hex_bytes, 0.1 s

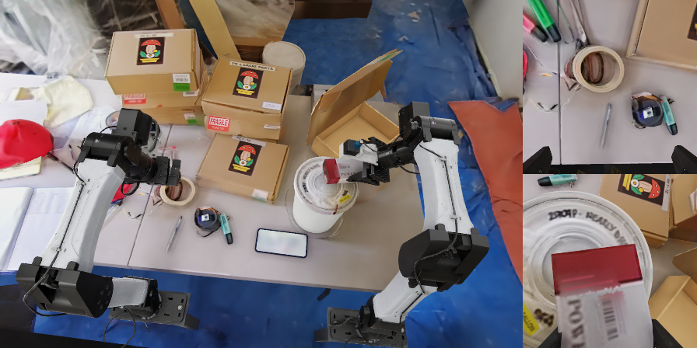R 246 673 415, -59 79 19, 8 -17 98, 61. L -255 689 392, 7 95 30, 100 -5 -6, 95. Camera 916, 1 86 51, 100 -2 0

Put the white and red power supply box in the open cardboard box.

7CA87B7EA7B97E48787BB7E782F8418117EF7DF000
